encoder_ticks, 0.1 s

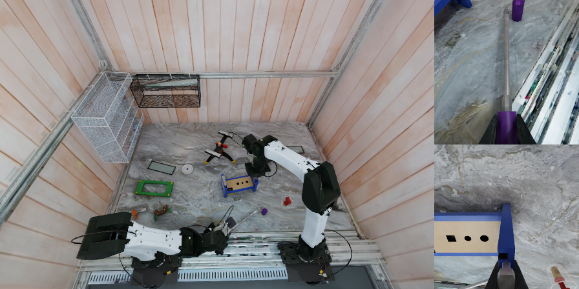R joints 29 110 91 -71 1 19, 313 -130 95, -1 -1 -100, 18 -98 1, 12. L joints -86 71 20 4 -21 -22, 77 17 39, 39 -61 -69, -84 -55 1, 20. Camera -117 59 880, 63 -1 -78, -2 -100 0
2383,3298,3078,1239,2055,2262,12,1066,2858,2276,2092,1810,1802,20

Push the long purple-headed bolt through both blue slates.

2383,3298,3078,1239,2055,2262,0,1072,2822,2276,2126,1791,1844,6
